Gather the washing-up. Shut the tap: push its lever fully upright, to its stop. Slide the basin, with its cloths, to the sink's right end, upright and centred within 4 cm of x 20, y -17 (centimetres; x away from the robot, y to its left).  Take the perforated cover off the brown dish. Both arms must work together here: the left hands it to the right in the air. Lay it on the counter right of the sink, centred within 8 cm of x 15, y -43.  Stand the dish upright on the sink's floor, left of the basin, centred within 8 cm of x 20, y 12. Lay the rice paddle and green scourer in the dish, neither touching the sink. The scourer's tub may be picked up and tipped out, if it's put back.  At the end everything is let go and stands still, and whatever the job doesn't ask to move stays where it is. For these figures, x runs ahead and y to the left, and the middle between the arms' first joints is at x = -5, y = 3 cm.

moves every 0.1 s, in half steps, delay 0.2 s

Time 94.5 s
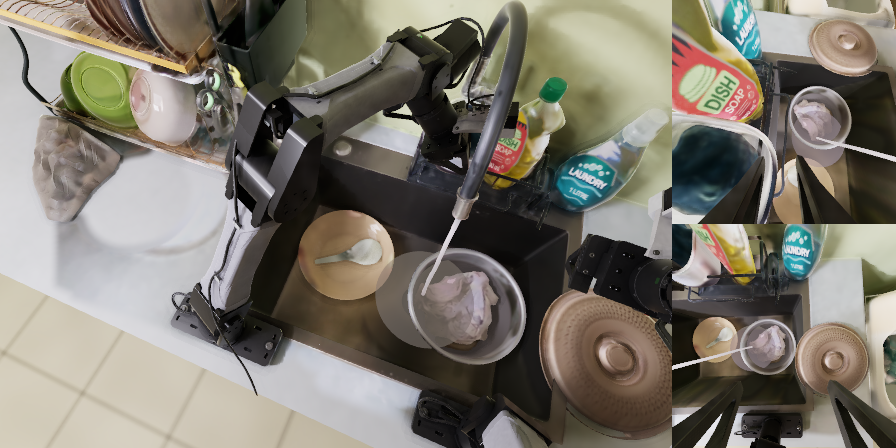C564 R590615288516589542593501462092 L560634345560577478473493404035

L499490498
L497490499
L497490499
L497490499
L497490499
L497492499
L497492499
L497492499
L499492498
L499494498
L499496498
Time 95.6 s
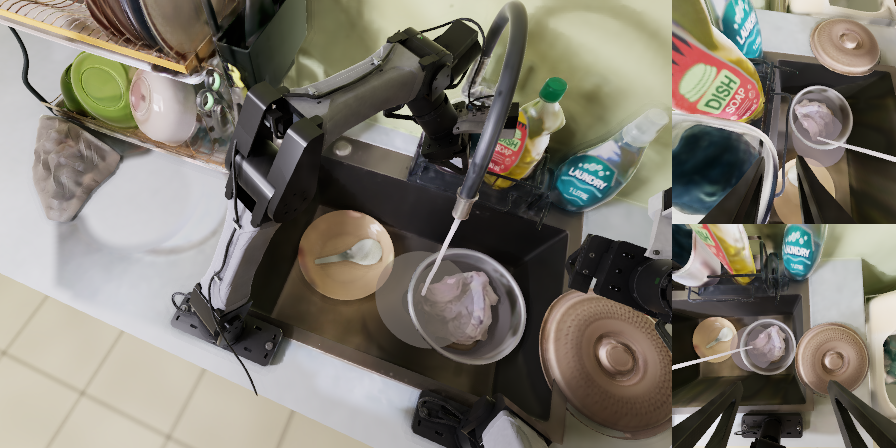C564 R590615288516589542593501462092 L560634345560577478473494404035

hold
hold
hold
L500502500498500501466
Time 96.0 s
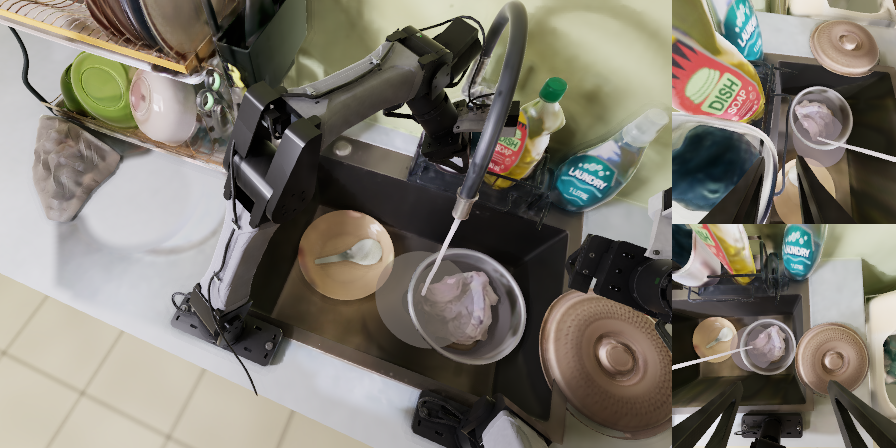C564 R590615288516589542593501462092 L560633345560577478473494404035

L500502500498500501466
L500502500498500501487
L497502499498500501494
L499502498498500501494
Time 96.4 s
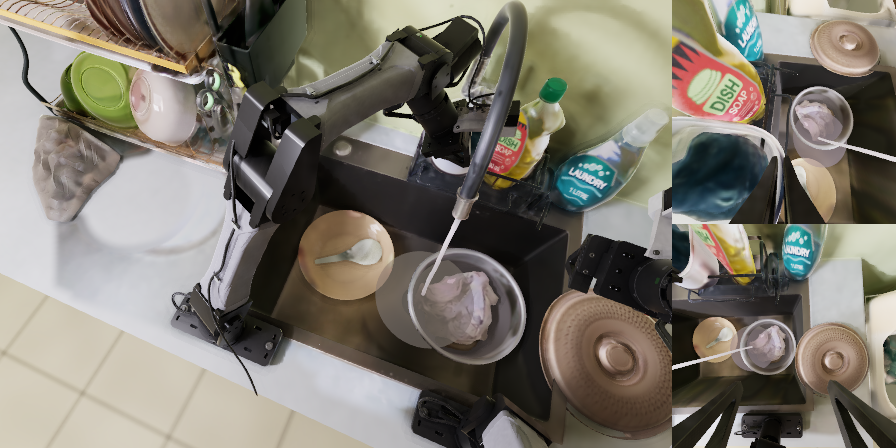C564 R590615288516589542593501462092 L560633345560577479473495404007

L499502498498500501494
L497490499494500502494
L496480499491500503494
L497466497485498505494
L497470492477498508494
L495486491469494513494
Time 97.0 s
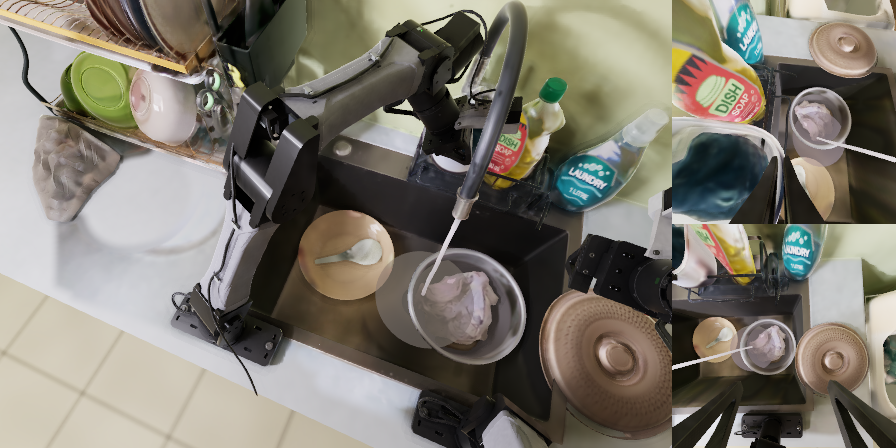C564 R590615288516589542593501462092 L560626345560577478473494404007

L491494488465492515494
L484494474466492512494
L475494460468490512494
L466492453474492510494
